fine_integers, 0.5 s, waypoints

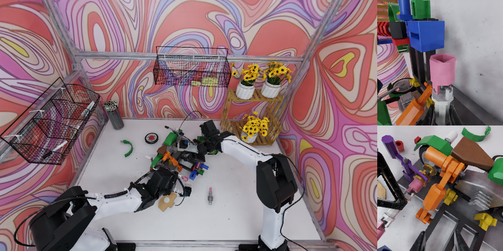R 366 13 131, 4 73 -68, 99 8 14, 30. L 297 62 75, 71 -39 -59, -52 28 -81, 14. Camera -90 15 818, 70 -1 -72, 0 -100 2
36621,1318,13055,-16397,-18907,-8634,3009,29739,6230,7541,-12522,21040,-10763,1421

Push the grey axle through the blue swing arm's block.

36621,1319,13060,-16389,-18910,-8655,3080,29808,6440,7490,-12543,20993,-10691,2762
